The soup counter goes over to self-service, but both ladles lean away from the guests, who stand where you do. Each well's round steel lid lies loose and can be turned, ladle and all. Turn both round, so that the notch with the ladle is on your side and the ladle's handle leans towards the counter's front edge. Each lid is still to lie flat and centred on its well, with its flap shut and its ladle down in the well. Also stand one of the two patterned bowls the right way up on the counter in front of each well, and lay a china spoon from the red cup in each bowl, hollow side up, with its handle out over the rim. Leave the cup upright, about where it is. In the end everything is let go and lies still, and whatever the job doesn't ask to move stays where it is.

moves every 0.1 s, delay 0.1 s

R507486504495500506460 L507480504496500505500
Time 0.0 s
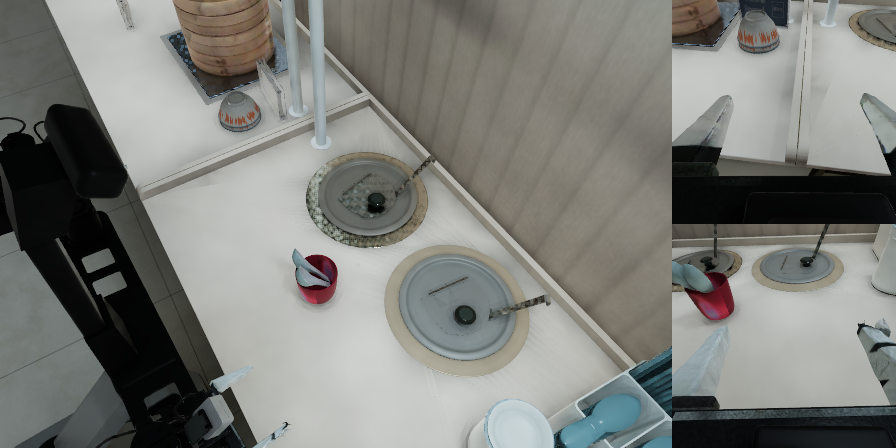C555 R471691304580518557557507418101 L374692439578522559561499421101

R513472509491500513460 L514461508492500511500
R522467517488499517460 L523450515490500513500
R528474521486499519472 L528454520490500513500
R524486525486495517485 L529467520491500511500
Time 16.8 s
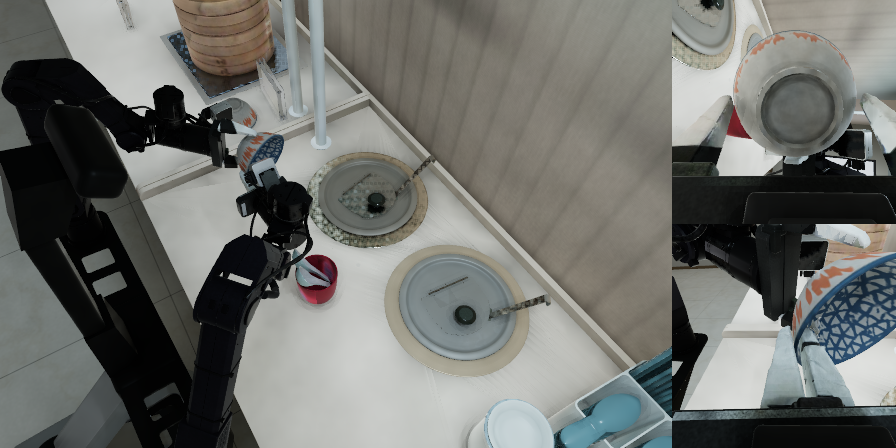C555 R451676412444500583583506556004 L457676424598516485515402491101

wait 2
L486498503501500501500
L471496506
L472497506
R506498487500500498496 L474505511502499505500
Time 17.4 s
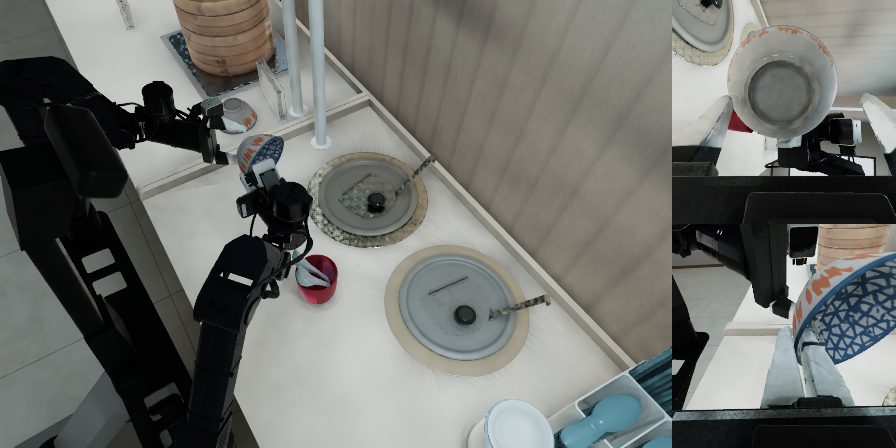C555 R451678412444502583583508556004 L451673425598514485512401489102

R512496473499500496496 L473513516503500509500
R513491477500501497496 L480513513501499508500
R513487474499503494496 L487515517502499509500
R509488466497502490496 L487520522504500513500
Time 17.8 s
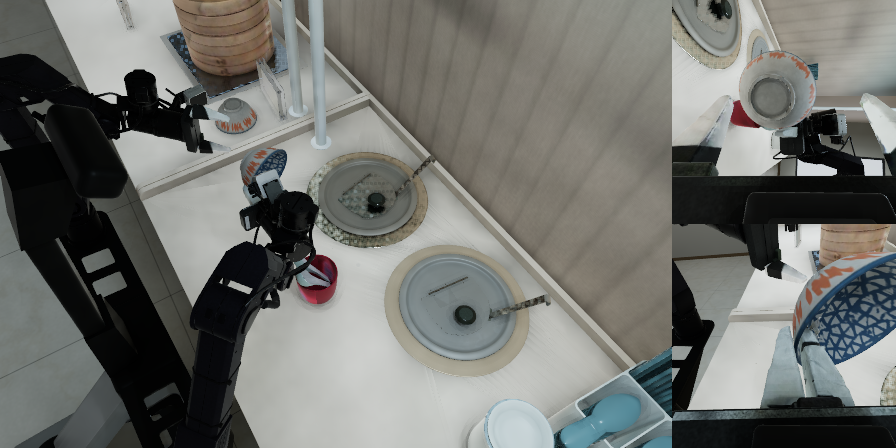C555 R453681405444508582583509556005 L443672430597518485516403485102

R507486468497502491496 L489517524503499512500
R508484468498502491496 L493513521503499510500
R508484464497501489496 L495516521504499511500
R508486470497502492496 L496516517502499510500
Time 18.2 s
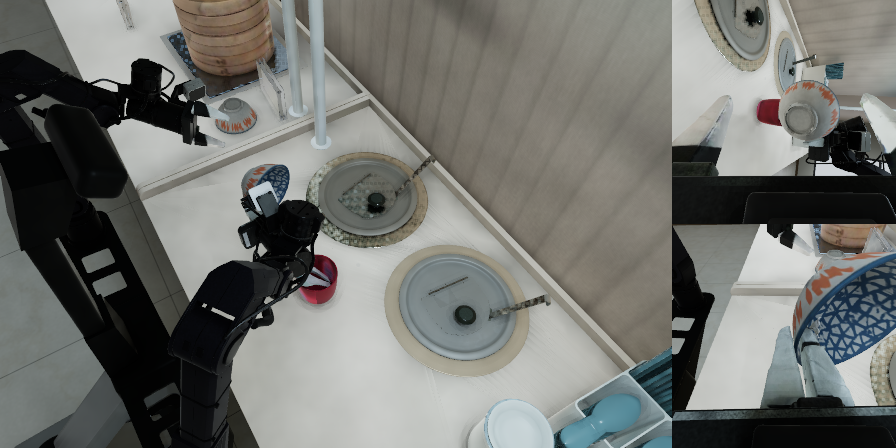C555 R455682392446523581584504555005 L440676438594531487528407477102

R508485471498502492496 L497516517501500510500
R508488466497502489496 L496518519502500512500
R507488471497502492496 L496517517502499510500
R508485471498502491496 L496516516502499509500
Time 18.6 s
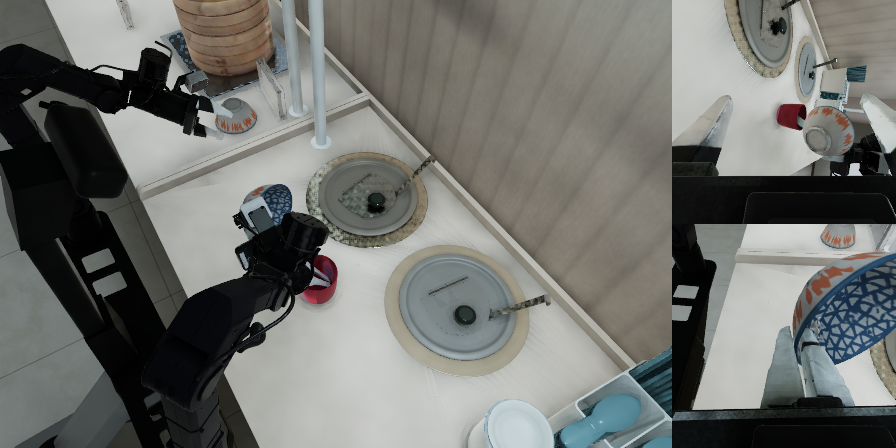C555 R456682380449537578584501554004 L439679445590541489537412471102

R509487467497502489496 L495518517502500511500
R508488469497502491496 L496517517501500511500
R509487469497502490496 L496516517501499510500
R510490466496502488496 L495516517501499510500
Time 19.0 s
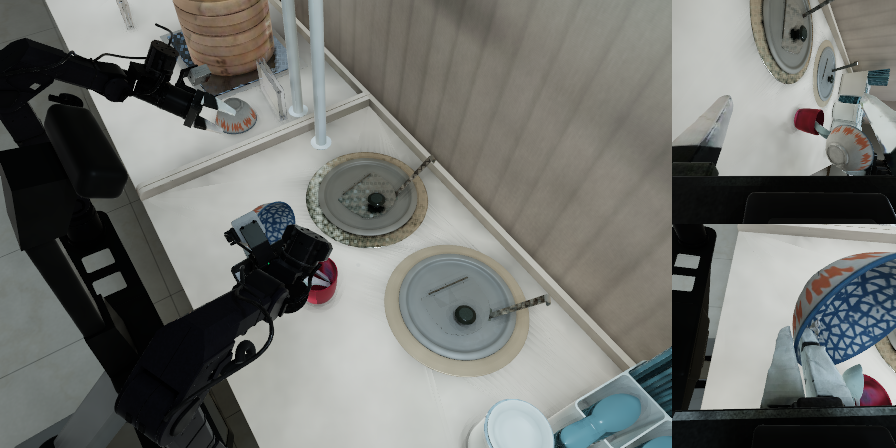C555 R458682367455549574584495554004 L438682451586550492545418466102

R510491466496503489496 L495517517501500510500
R511493467495503489496 L495517518502500511500
R512495466494503488496 L495518519502499512500
R511496471495503489496 L495516516501499510500
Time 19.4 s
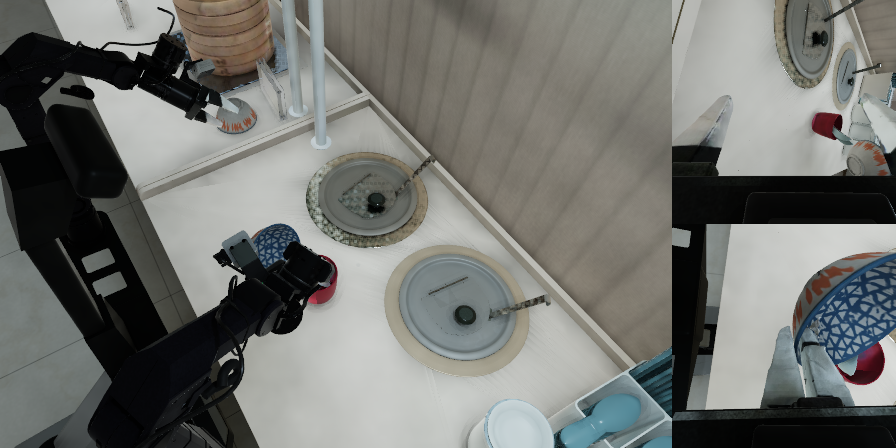C555 R461682354463563568583489555005 L437685458580559495553425461102

R513498472495503488496 L495517517502499510500
R515501469493503487496 L493518520503499512500
R513500476495503490496 L494516516501499510500
R515503478494503489496 L494516517501499510500
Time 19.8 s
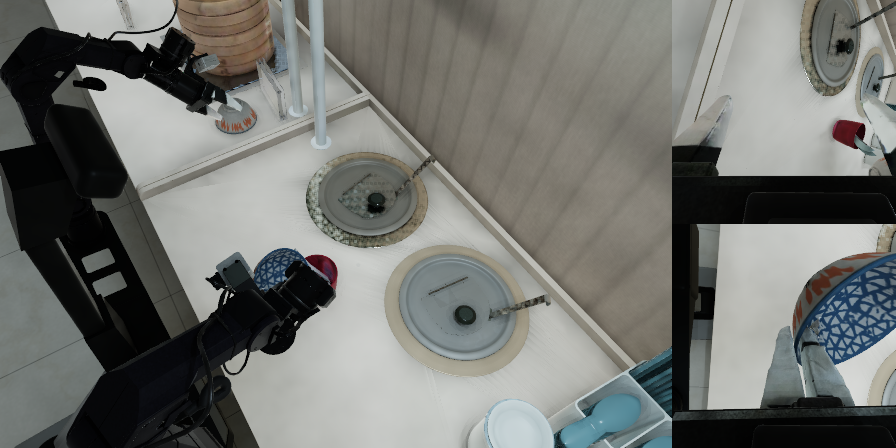C555 R464685342475576560582483555005 L436688466574568499561434456102

R518508474492503486496 L493518520502500512500
R512505482494503491496 L495516515501500509500
R513508483494503491496 L494516516501499510500
R519514479491502487496 L492519519502500513500
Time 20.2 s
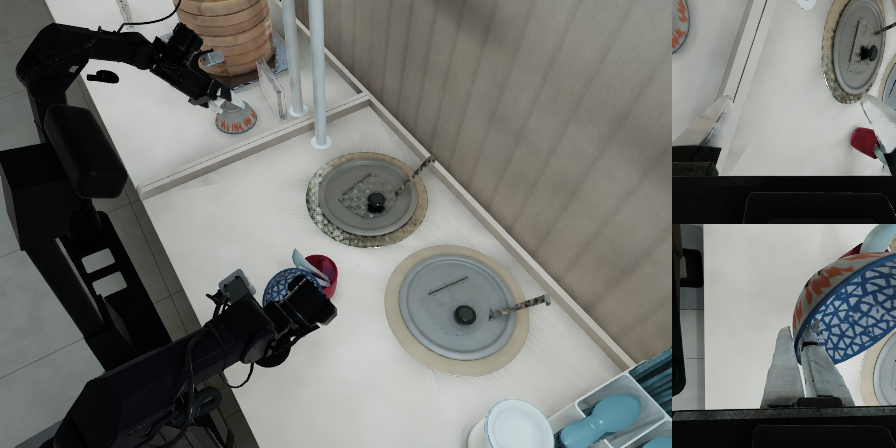C555 R470688333488585552580477556005 L435691473567575503567442453102

R514510485494502491496 L494515514501499509500
R514511488494502491496 L494517514501499509500
R521517485491502486496 L492518519502500512500
R515512489495501490496 L494514514501500509500
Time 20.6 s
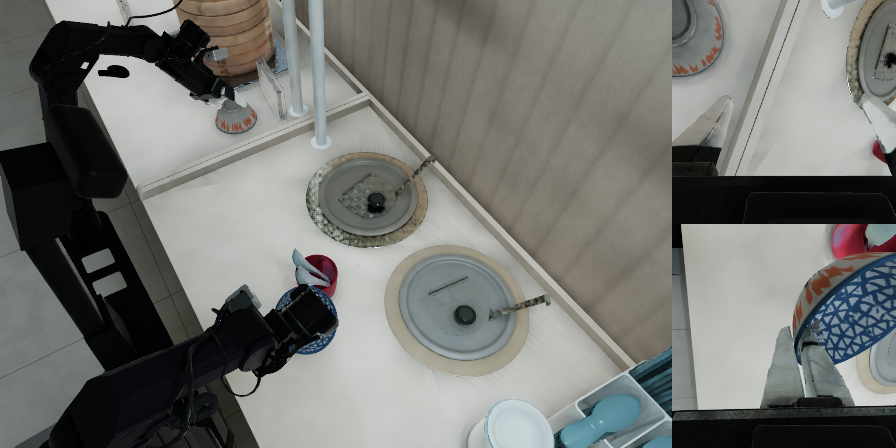C555 R476694326502591541577473558005 L434694480558581508572453449102

R513513489495501491496 L494517514500499509500
R520518485491502487496 L492519518502500512500
R515512490494502491496 L494514514501499509500
R513513490494501492496 L493516514501499510500
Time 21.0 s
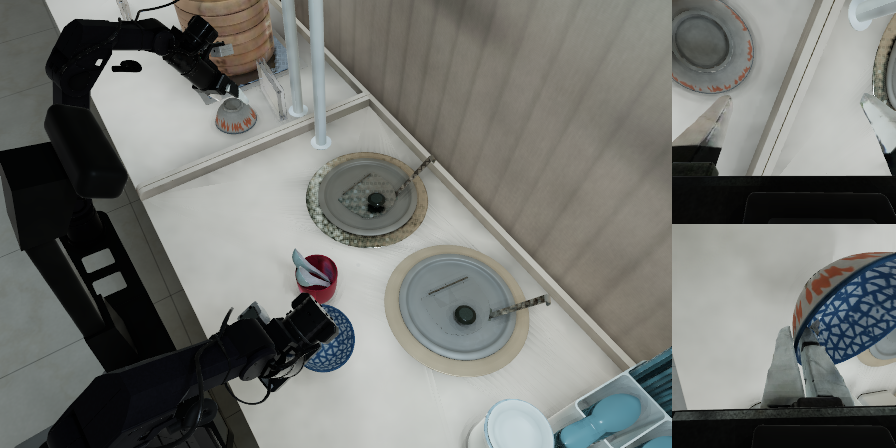C555 R482701321516594530573469561005 L433697487550585513576464446102

R520518486491501487496 L492518518503500512500
R520524485491502487496 L492518523503500513500
R514525487492502491496 L491521522502500513500
R508516492495501495496 L493516514501499509500
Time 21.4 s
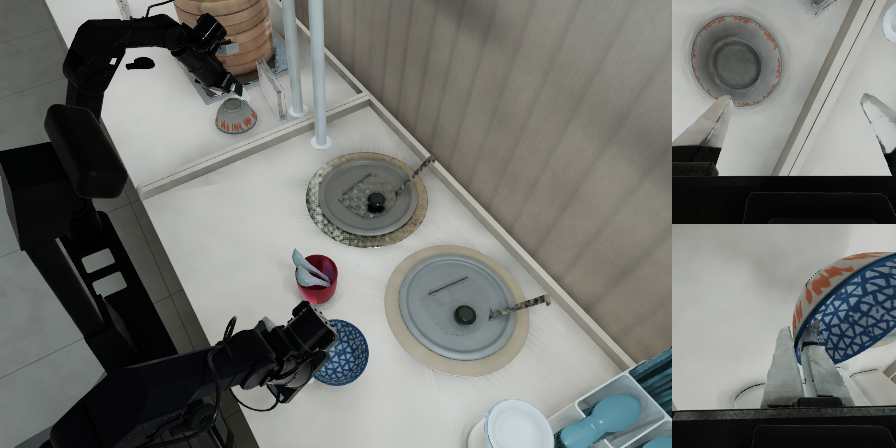C555 R489708316531593519569465564005 L432701496539590520580478444102

R506514496498501497496 L494515512501499508500
R508513498499501496496 L493515512501500509500
R507514496498501497496 L493514513501500509500
R504509497 L493514506499500507500
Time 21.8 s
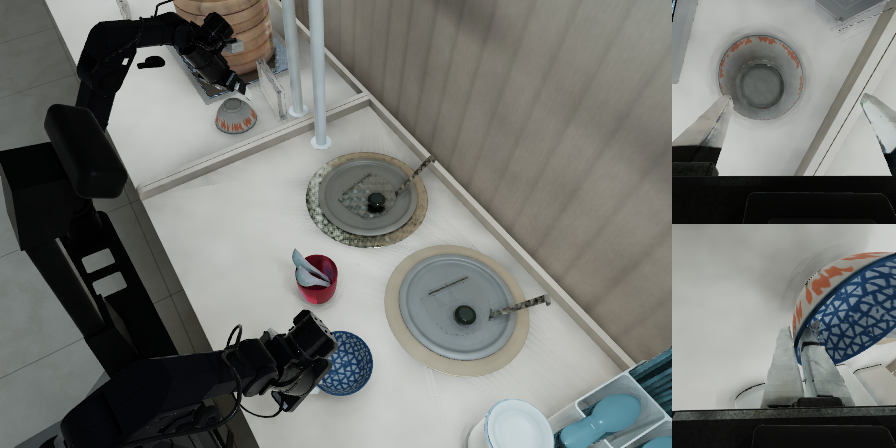C555 R491714314535593514567464565005 L431703502531591526581488443102

R503507498 L494513504499500506500
R503507500 L493512505499499507500
R503507500500501498496 L494512505499499506500
R503507500 L494513504499500506500
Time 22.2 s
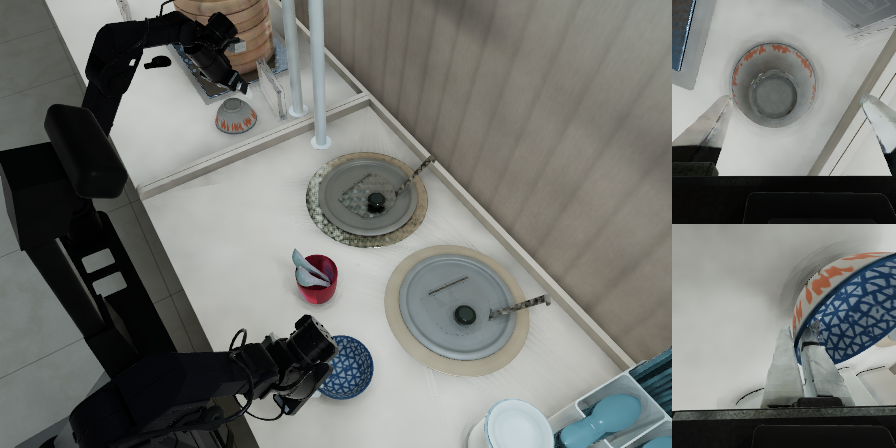C555 R491717313536592513567465565004 L431704506527592528582493443102

R502506500 L493512504499500506500
R502506500 L493511505499500506500
R501506500 L493512504498500506500
R500504500 L494511501498499505500
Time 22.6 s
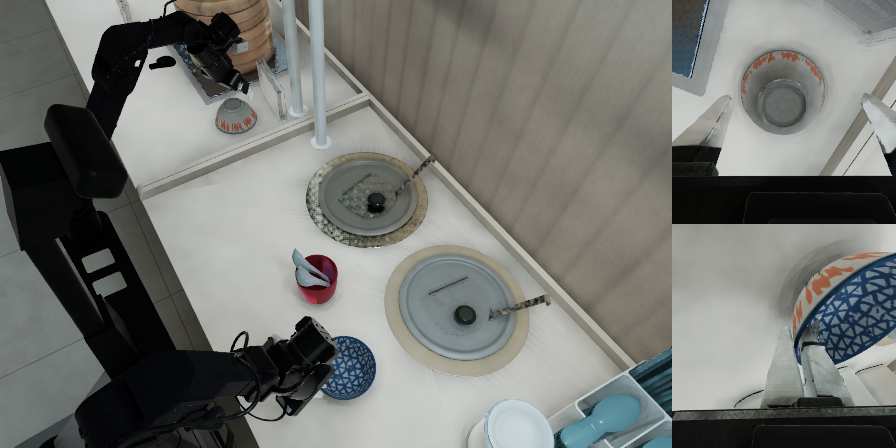C555 R493719313538591514567462564005 L430706509523592530582498443102

R499504499 L494510498497499504500
R498504498 L494508496497500503500
R498504498 L495508496497500503500
R498504498 L494509497497500503500
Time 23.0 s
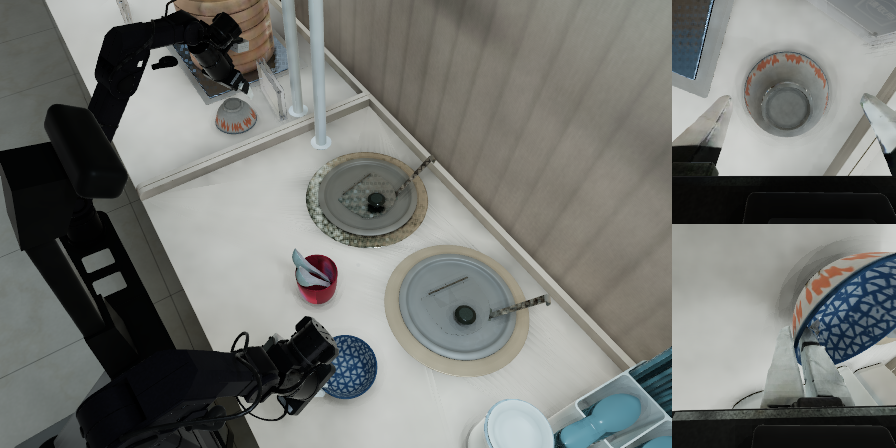C555 R493719314539591514566461564005 L430706509522593531582499443102

R498504498 L494509497497499503500
R498504498 L496507498498499502500
R497503498 L498505498
R497503498 L499503498
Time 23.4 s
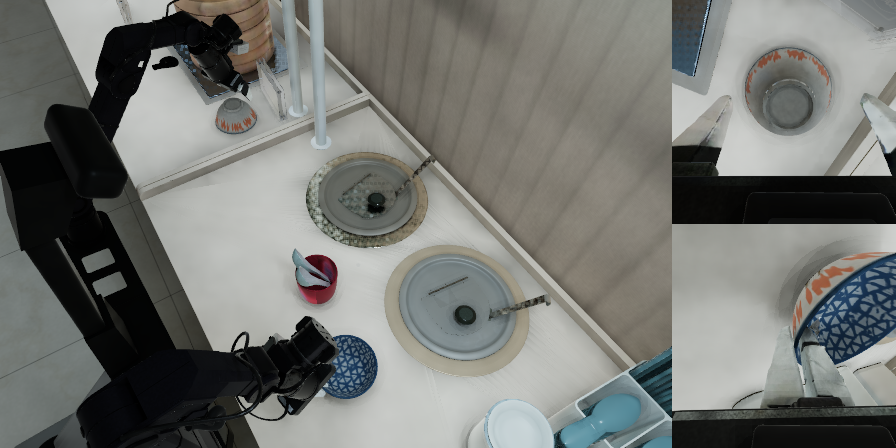C555 R493719314539591515566461564005 L429707509520593529582500443102

R498503498
R498503498
R498503498
R498503498
R498503498
R498503498
R498503498
R498503498498500501526 L496511498
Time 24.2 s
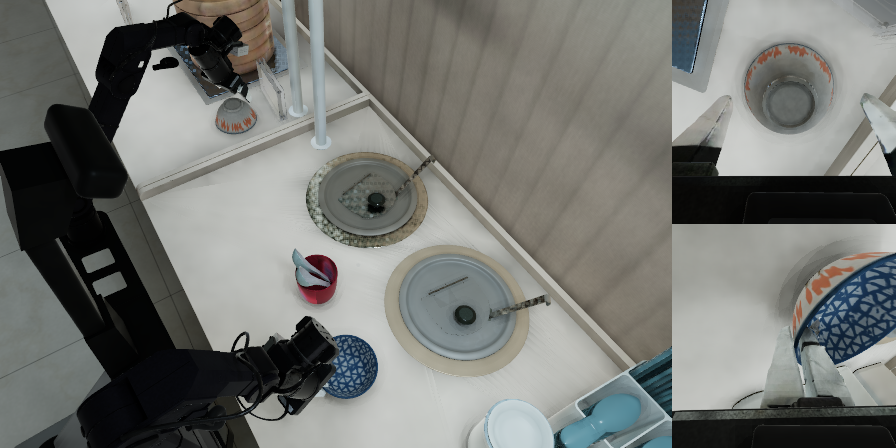C555 R493719314539591515566461564005 L429708508520594528582500443102

R498503498498500501526 L492523495
R498502499499500501518 L490530492
R501498501 L491528494
R497488500 L496522497
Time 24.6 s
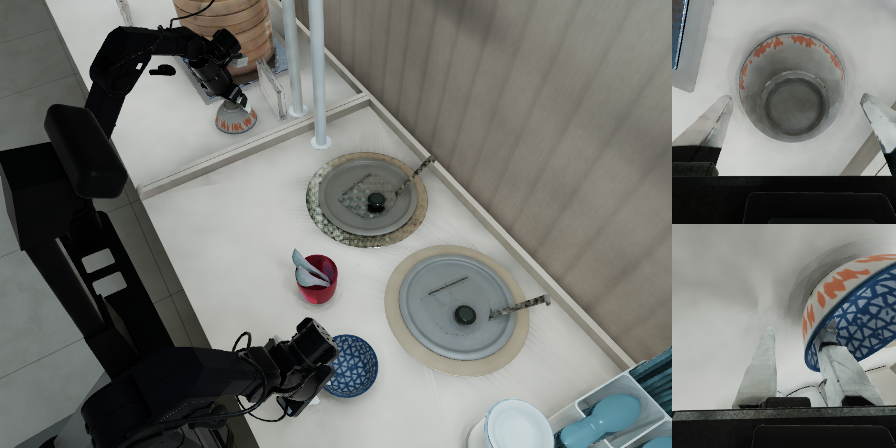C555 R493720313538592513567464565029 L427717507520594528582500443102

R494481499 L498516499
R495478500 L499513500
R500483502502499497500 L499508500
R500485502502499498500 L499505499499500501484
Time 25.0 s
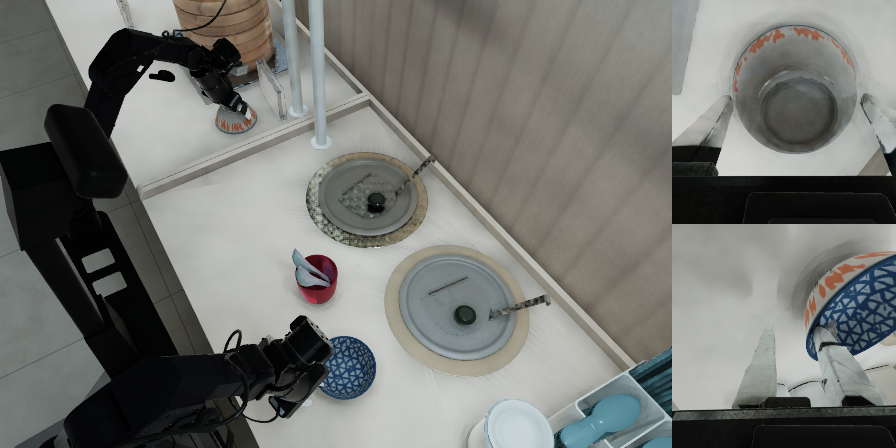C555 R489717312536593511568466565029 L426722507520593529582500443102

R499486501 L499505499499500501484
R499486501 L499505500499500501485
R499488502 L499505500
R499489502 L500505500
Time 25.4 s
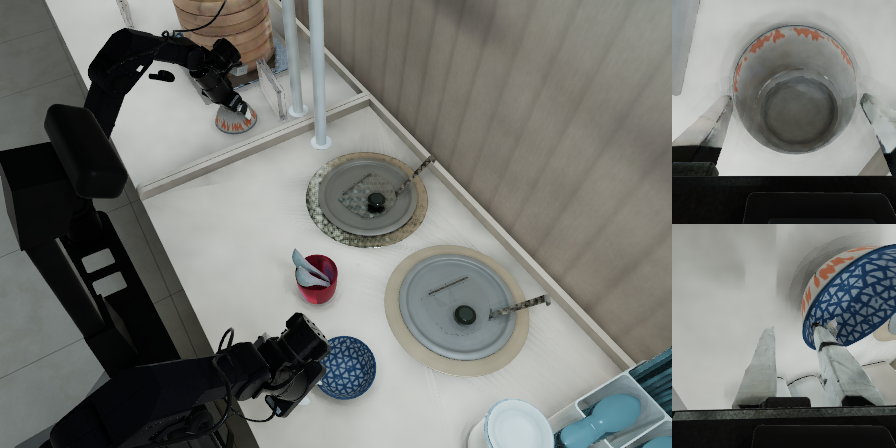C555 R488713311536593512568466565029 L427722507521593529582500443101

R499489501 L499505500
R500488501 L499504499
R500490501 L499504499
R501493502 L499504499
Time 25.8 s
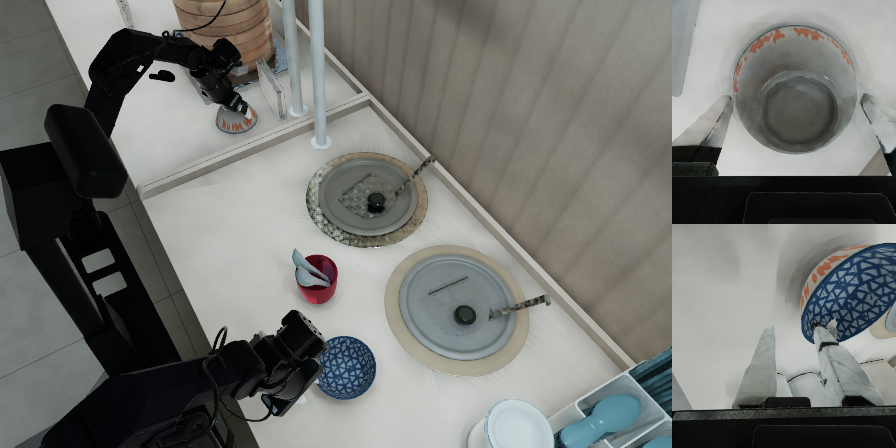C555 R487710311536593512568466565029 L427722507521593529582500443101

R502496502 L499504499
R502497502 L499504499
R502497502 L499504499
R502497501 L499504499
R502497501 L499504499
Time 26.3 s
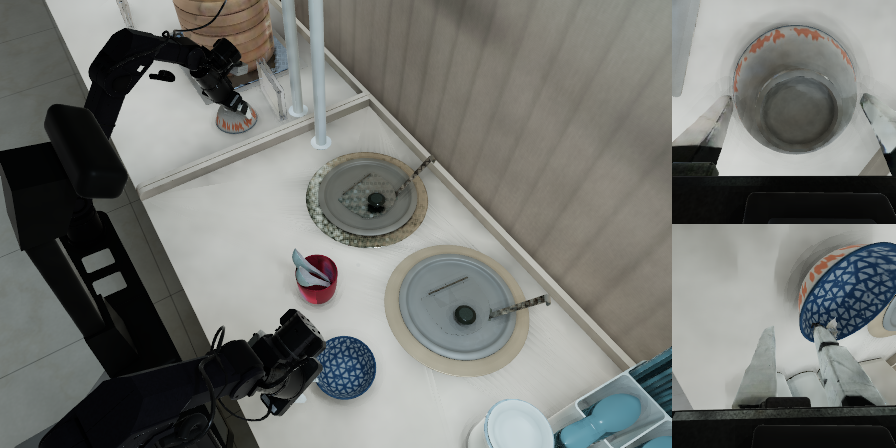C555 R487709311536592512567465565029 L427722507521593529582500443101

R501498501 L499504499
L499504499
L499504499
L499504499
L499504499
L499504499
L499504499
R495497508504500504511 L499489499
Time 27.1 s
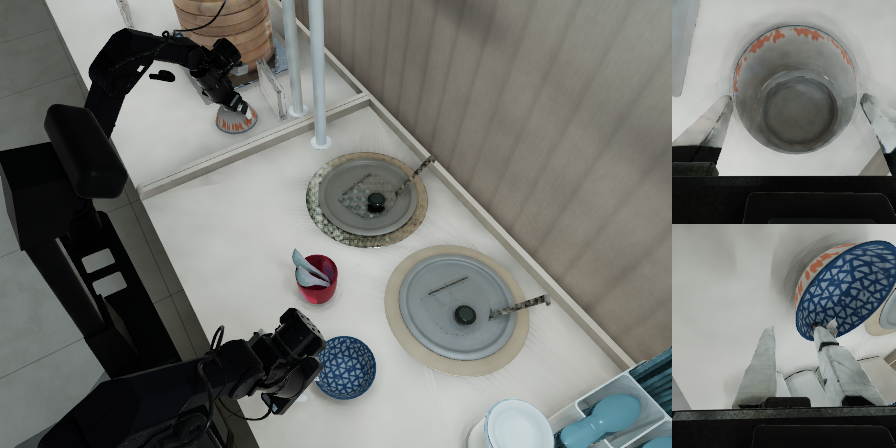C555 R488709311537592513567464565029 L427722507521593529582500443101

R491493515508499508511 L499474499
R490492518508498509506 L499463499
R490492518508499510500 L503454501502500497490
R488492521509498512500 L507446502504500494490
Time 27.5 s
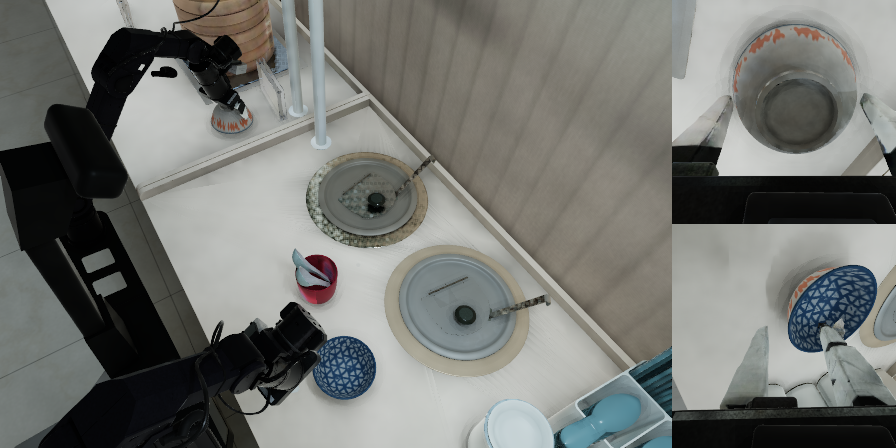C555 R484706317528593522570464562039 L424718505515596524583501444101

R490494517507499510500 L507450500504501493490
R490493518507499511500 L511460488500500489490
R487492521509498513500 L514468475496500486490
R492494517507498509500 L511474478497500488490
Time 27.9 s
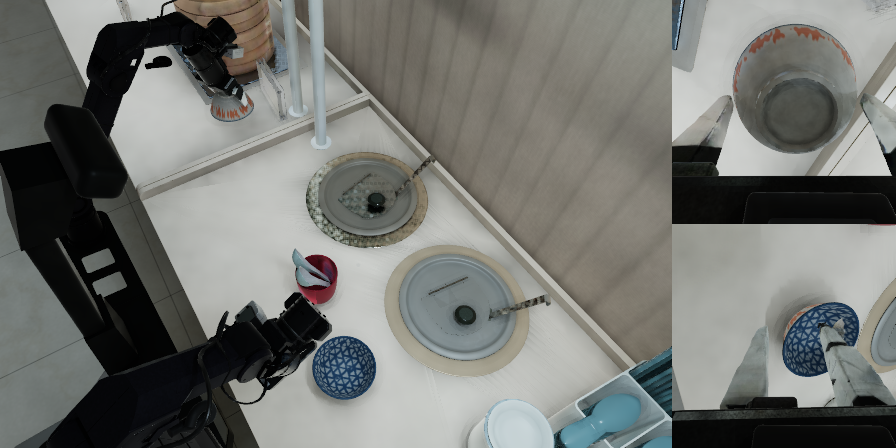C555 R480702325513593535574468558039 L427707501523595521583492444101

R491495516507498509500 L512476475497501487490
R488493520509499512500 L514476471496500485490
R490494517507499510500 L511477473497501487490
R490494519507498511500 L512476473497501487490
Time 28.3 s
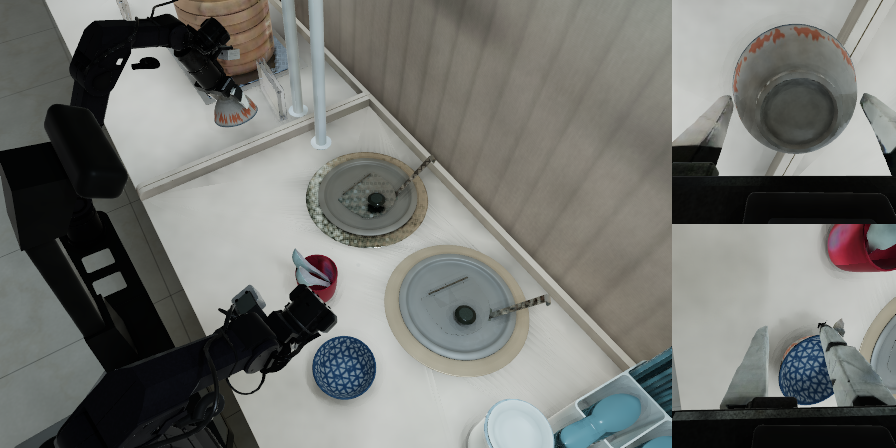C555 R476699332500589546578471556039 L431703491537592512581475447101

R487492525509498514500 L514476470495500485490
R492495518506498509500 L510478477497501489490
R492496520507498509500 L510478477498501488490
R489492528510498513500 L514477471496500485490
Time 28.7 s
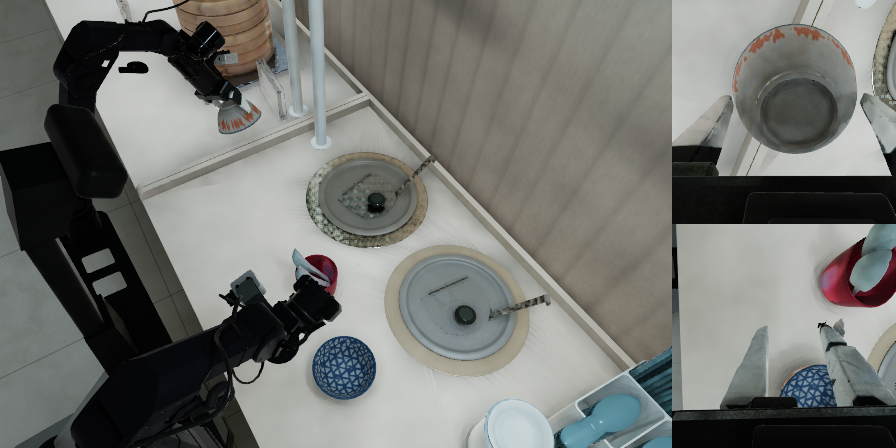C555 R471696340486582556581477554039 L435699481549587504577459450101

R493495521507498509500 L509478476497501488490
R493496523507498509500 L510478475497502488490
R490492530510498513500 L513476472496500485490
R493495523507497509500 L510478477498501488490
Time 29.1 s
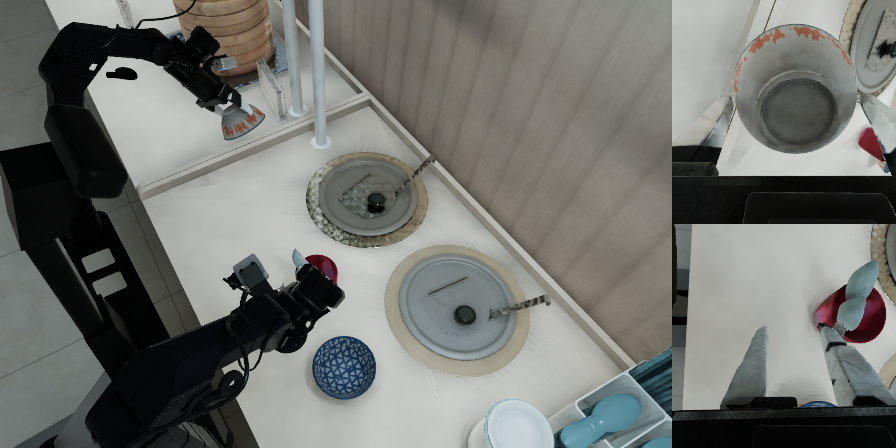C555 R468692350474571566583482552039 L439696471561580497571445456101

R494497524506497508500 L509478476497502488490
R492493531509498512500 L513477473495500485490
R493495526507498509500 L510478476497501487490
R494497526507498509500 L509478474498502487490
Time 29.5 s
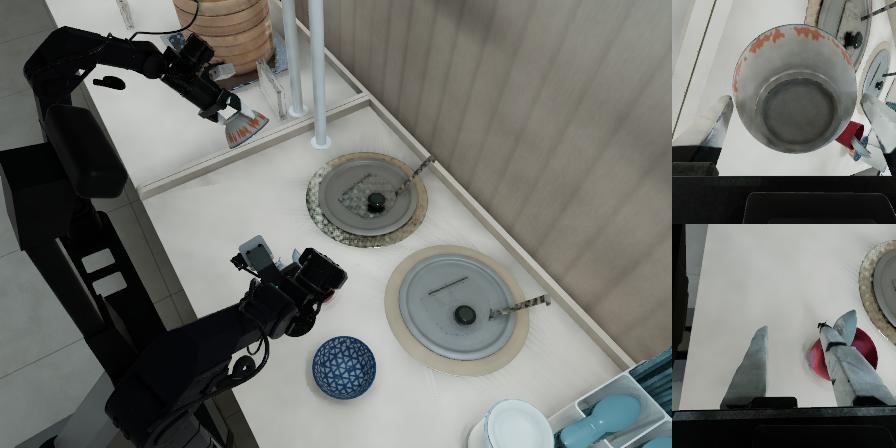C555 R466688360464558573585487552039 L443693462570570491563432462101

R493494533509497512500 L511477473496500486490
R493497528507497509500 L510477474497502487490
R493499529506497509500 L510477474497502486490
R492496533509498512500 L511476472496500485490
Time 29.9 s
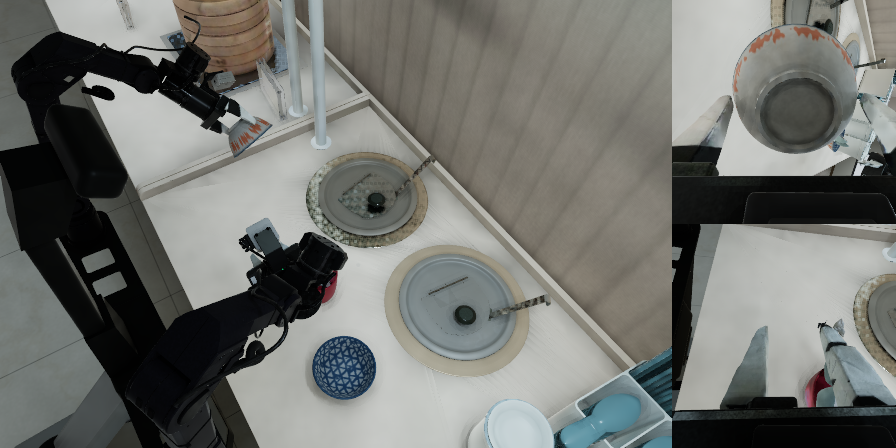C555 R464685371456544578585492552039 L446690452579560486554422468101

R493498529507498510500 L508477473497502486490
R492500528507497509500 L509476472496502485490
R492499532508497511500 L511474469494501484490
R493503523505497508500 L508478475498501487490
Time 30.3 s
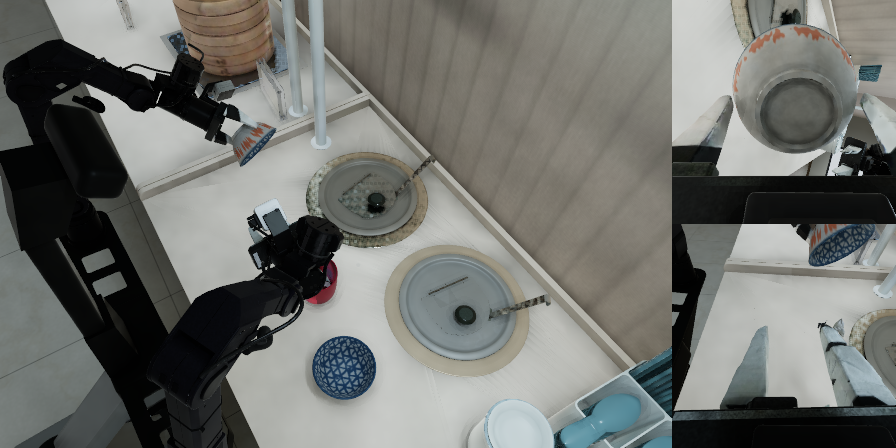C555 R462679384450526583585497552039 L451686442587546482542412477101

R493506521503497507500 L507478477498501487490
R494502522504498508500 L508477477496500487490
R494501522505498507500 L508477476497501487490
R495505513502498504500 L504481485499501490490
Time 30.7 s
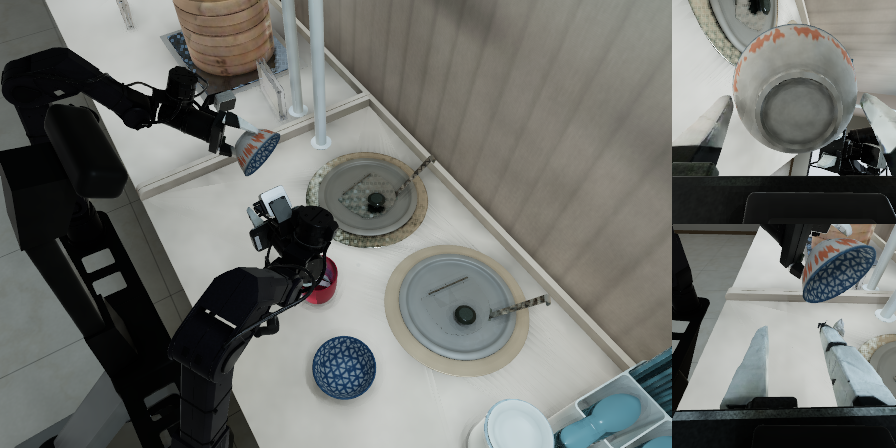C555 R461677392447514584584502554039 L454683433592534479531406483101

R496506511502498504500 L503483488499501491490
R497502511503499505500 L504481489498500491490
R496503511502499504500 L504481488499501491490
R496504509501499503500 L503482490499501492490
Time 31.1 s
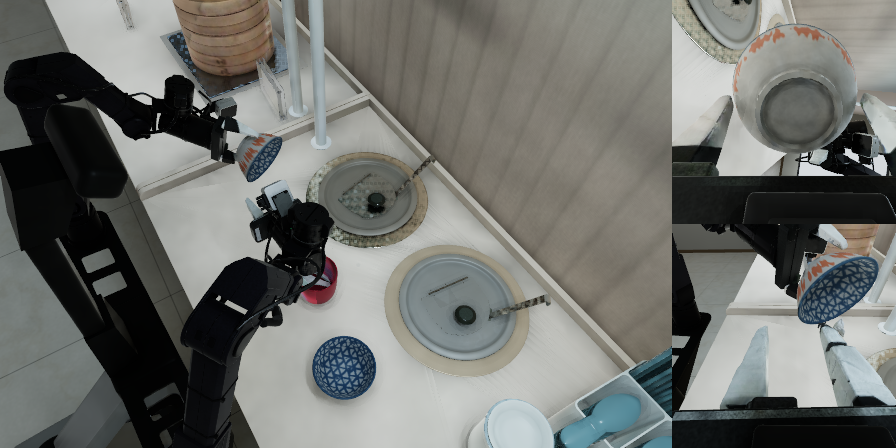C555 R460677397445507583584504555039 L456681428594527477524404487101

R497504508501498502500 L502482491499500493490
R498502508502499502500 L502482492500500492490
R499502508502499503500 L502481492500500492490
R498503508501499502500 L502482492499500493490
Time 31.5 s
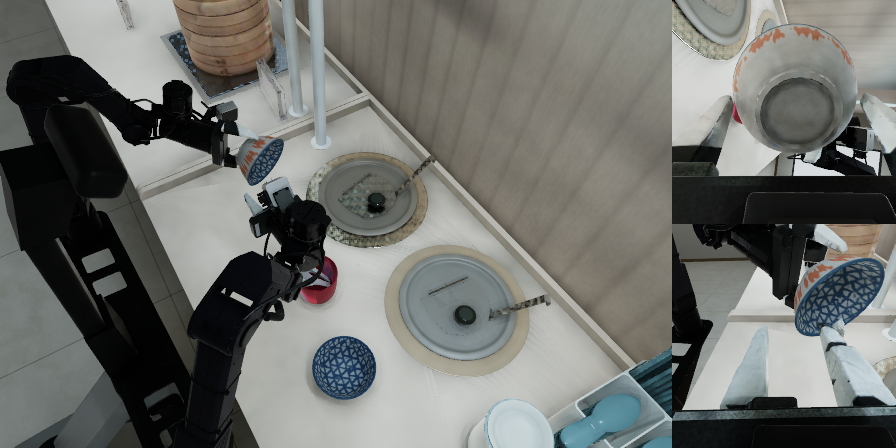C555 R459676400444503583583506556039 L457680425595523477521403489101

R499504506 L502483493499501493490
R499503503 L501483497501500494490
R499502501 L500484499501500495490
R499502500 L499483499501500495490
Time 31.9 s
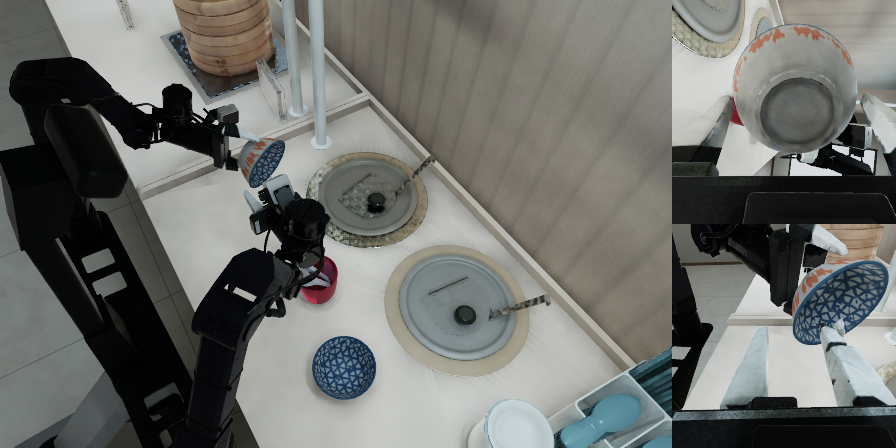C555 R458676401444502583582506556039 L457680424595521477519402491101

R499502500 L499483500501500495490
R500502500 L499483499501500494490
L500485500501500495490
L500492499
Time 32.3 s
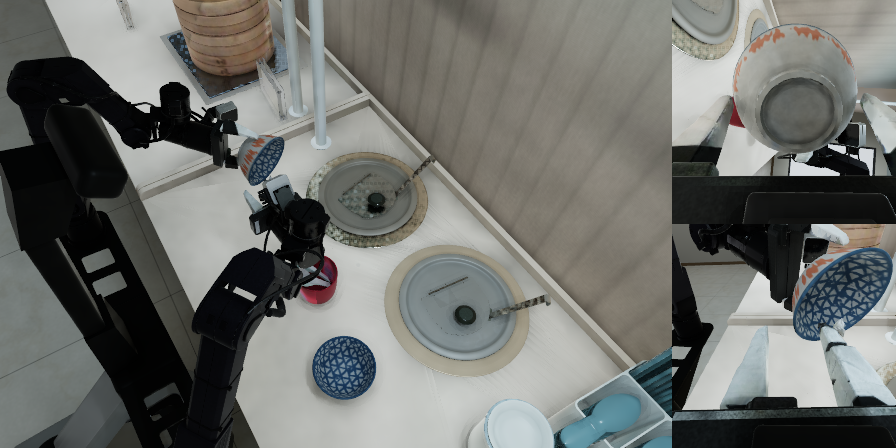C555 R458677402443502582582506556039 L457678424596518477516402490101

L500497500
L500497500
L500498500
hold
hold
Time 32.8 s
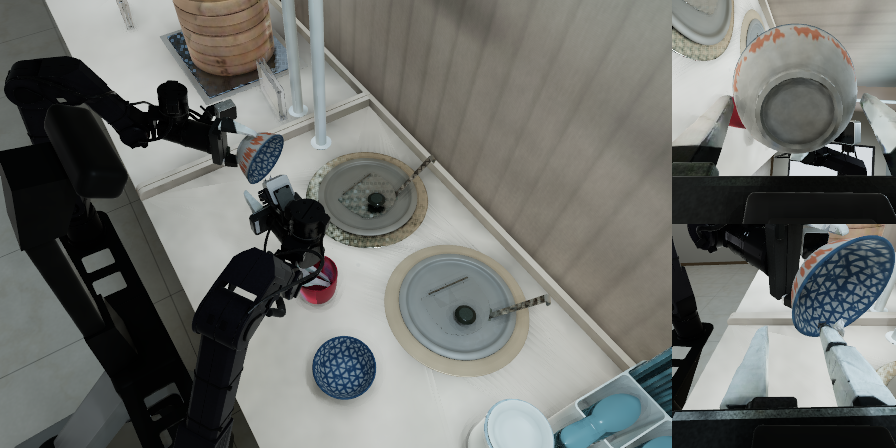C555 R458677402443502582582506556039 L457676424596517477515402490101

hold
R495500508
R490500515
R486500517
R488501513
R490501510
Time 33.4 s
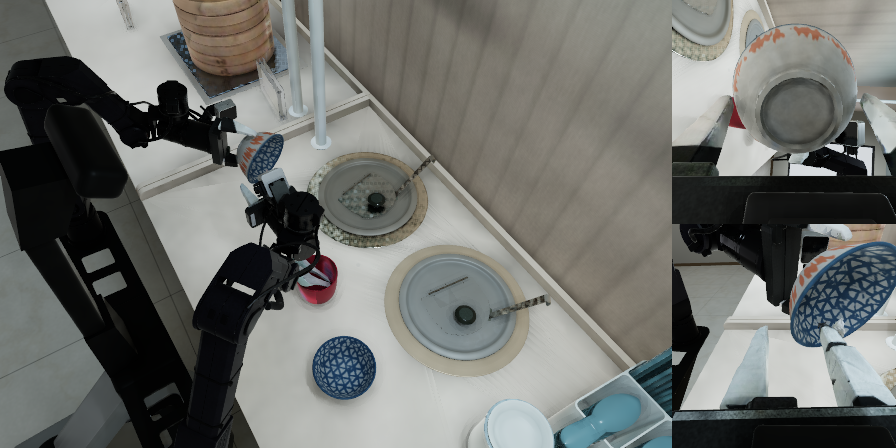C555 R456676406444501583583506556039 L457676424596516477514402490101

R492501509
R493501508
R494501507
R494501507
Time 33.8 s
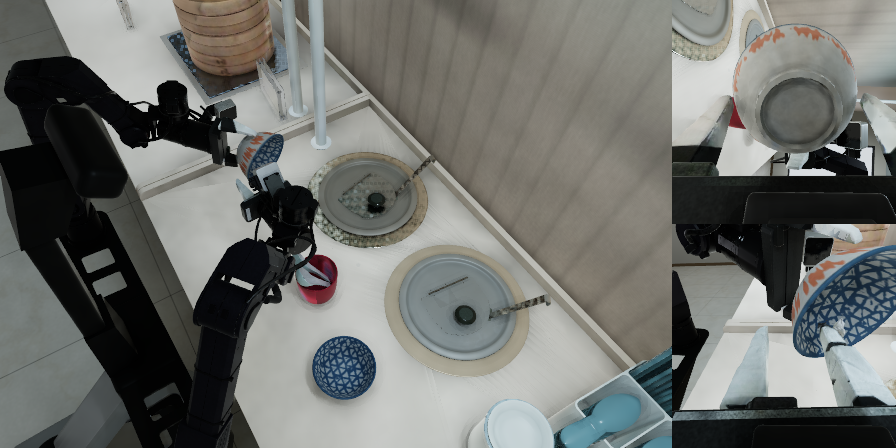C555 R453677409444501583583506556039 L457676424596516477514402490101

R494500507
R494500507
R496501504500499501460
R497501502500499501460
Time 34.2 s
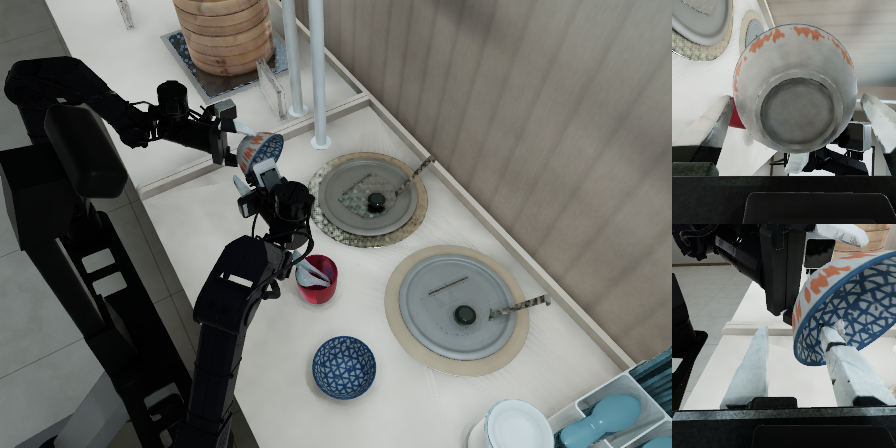C555 R452677411444501583582506556032 L457676424596516477514402490101

R499501501500500500475
R499500501500500500495
R499500500500500500495
R499500500500500500495
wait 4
L500500500500500500514
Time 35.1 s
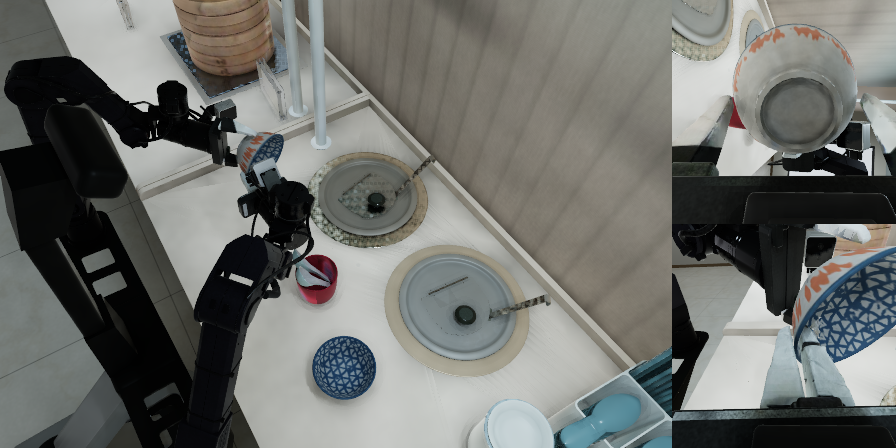C555 R451677412444501583582507556005 L457676424596516477514402490101

hold
hold
hold
hold
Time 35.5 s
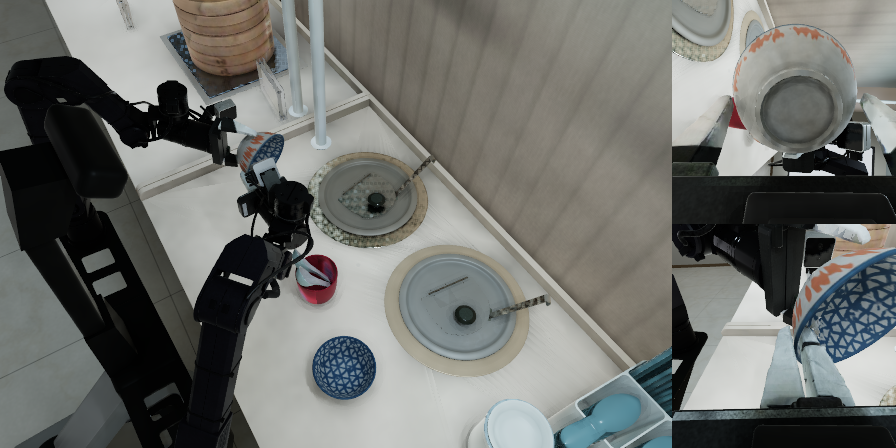C555 R451677412444501583583507556005 L457676424596516477514402490101

L486497503
L471495507501501500500
L472493507
R507500491500500497496 L475498509503500499460
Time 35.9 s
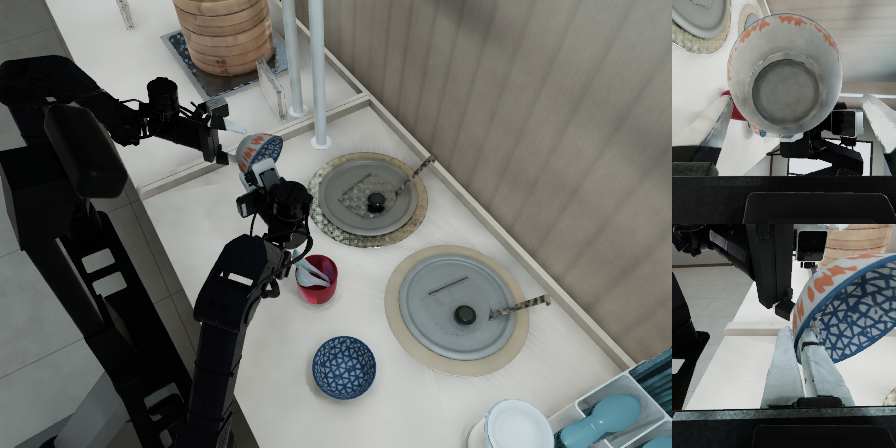C555 R451678412443502582582508556005 L451673424596514475512401490102

R513500482500499495496 L474503507505503499460
R513501482499498490496 L478505508508504497460
R511502487498498485496 L485506507510505496474
R506499490498497484496 L492509505511507495487
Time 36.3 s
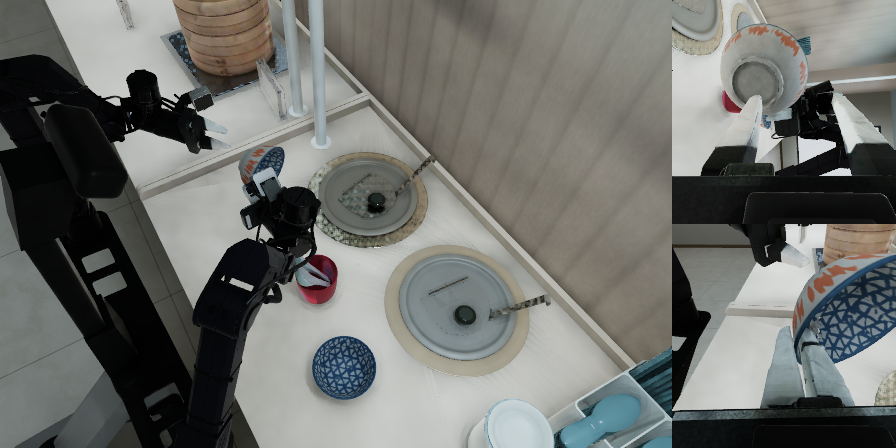C555 R452683407441512580580502559005 L443670426595509470503402479051

R505497491499496483496 L497511504512508495500
R505498492498496482496 L499513504512508495500
R505500492497496482496 L499512504512508495500
R504500492498495483496 L499511504512507495500
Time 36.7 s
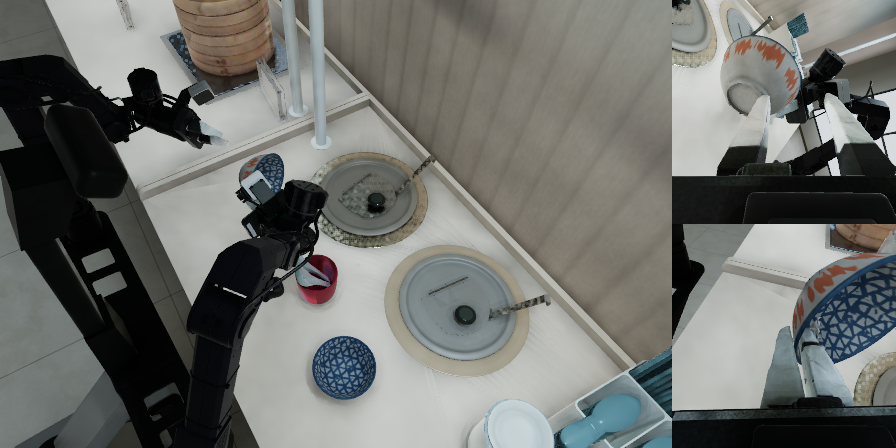C555 R453688403441532574574487565005 L442671426591505459487409461043

R503501492498495483496 L500510504512508494500
R503502493497496482496 L500509504513508494500
R501502493497495482496 L501509505513508494500
R499502493498494483496 L500507504512508494500
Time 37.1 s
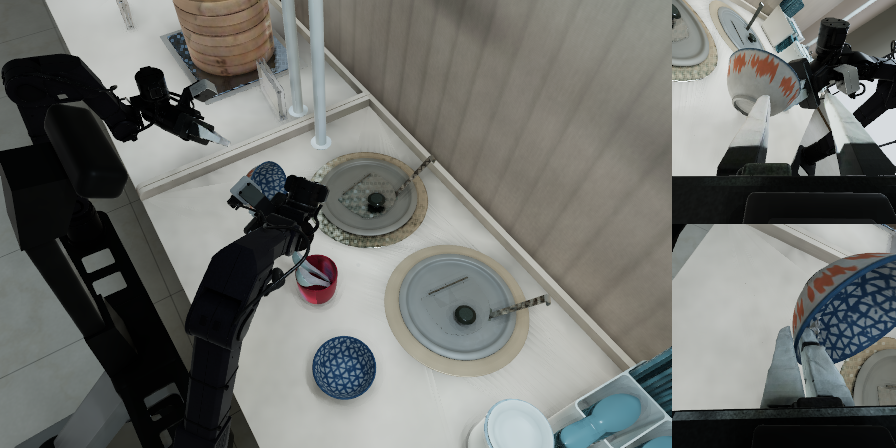C555 R455693399447552567565474572005 L441672426585503448470421446043

R499502493497494483496 L500509504512508494500
R499503493497494482496 L500508504512508494500
R498503494498494483496 L501508504512508495500
R498503493498494483496 L501507504512508494500
